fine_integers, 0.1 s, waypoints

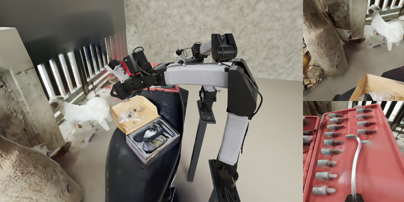R 202 -476 164, 88 -11 -46, -5 -99 14, 5. L 456 25 263, 78 -34 -53, -41 -91 -1, 27. Camera 235 607 625, 9 -82 -56, -99 -11 0
20185,-47557,16375,25658,510,15402,476,45564,2521,26282,25266,-5579,14119,2711

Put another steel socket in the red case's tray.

20185,-47561,16378,25727,483,15498,0,44743,5439,28599,24857,-5419,14733,2824
